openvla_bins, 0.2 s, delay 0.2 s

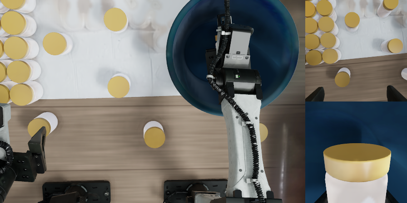R 201 -125 800, 22 -36 90, 96 -9 -27, 54. L -246 57 563, 4 -60 80, 100 7 1, 75. Camera 855, 3 18 -98

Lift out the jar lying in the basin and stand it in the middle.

120 131 110 138 119 104 114 138 123 126 132 134 143 201
